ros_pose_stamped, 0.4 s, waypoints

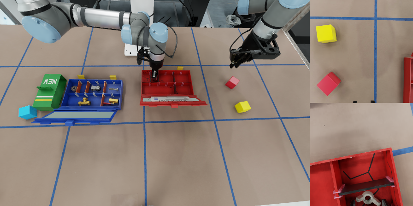R 320 66 39, 0 0 -100, -98 21 0, 44. L 386 448 218, 0 0 -100, -1 -100 0, 24. Camera 803 7 704, -41 7 -91, 5 100 5
right_pose: {position: {x: 0.3198, y: 0.0660, z: 0.0391}, orientation: {x: 0.630, y: -0.777, z: 0.001, w: 0.002}}
right_gripper: {position: 0.0437}
left_pose: {position: {x: 0.3863, y: 0.4484, z: 0.2184}, orientation: {x: 1.000, y: -0.007, z: 0.002, w: 0.000}}
left_gripper: {position: 0.0241}

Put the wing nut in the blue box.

right_pose: {position: {x: 0.3197, y: 0.0638, z: 0.0213}, orientation: {x: 0.630, y: -0.776, z: 0.002, w: 0.003}}
right_gripper: {position: 0.0431}
left_pose: {position: {x: 0.3863, y: 0.4484, z: 0.2185}, orientation: {x: 1.000, y: -0.007, z: 0.002, w: 0.000}}
left_gripper: {position: 0.0235}
